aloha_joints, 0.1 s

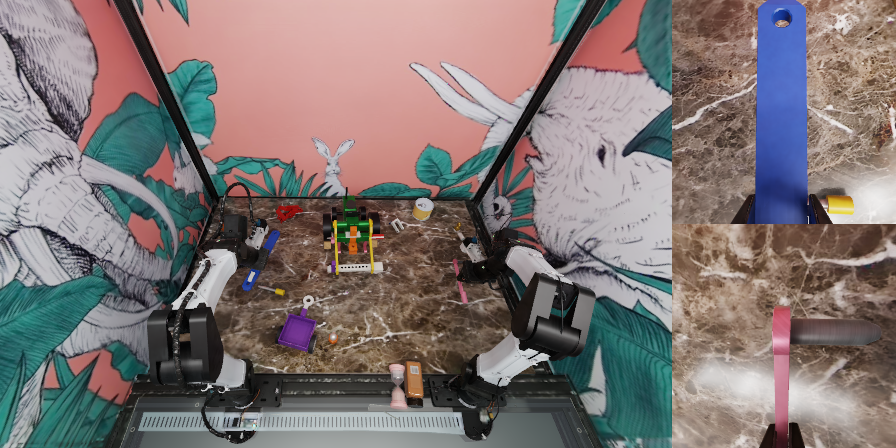R joints -21 96 64 -51 -20 -23, 318 -362 69, 23 28 -93, 9 -96 -27, 6. L joints 4 83 61 -40 9 17, 354 299 126, 47 -14 -87, -27 -96 1, 28. Camera -118 71 880, 63 -2 -77, 0 -100 2
[0.066, 1.456, 1.066, -0.691, 0.166, 0.295, 0.30, -0.359, 1.672, 1.116, -0.884, -0.350, -0.397, 0.06]

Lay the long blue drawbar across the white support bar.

[-0.068, 1.355, 1.031, -0.717, 0.071, 0.130, 0.00, -0.344, 1.587, 1.059, -0.805, -0.434, -0.477, 0.00]
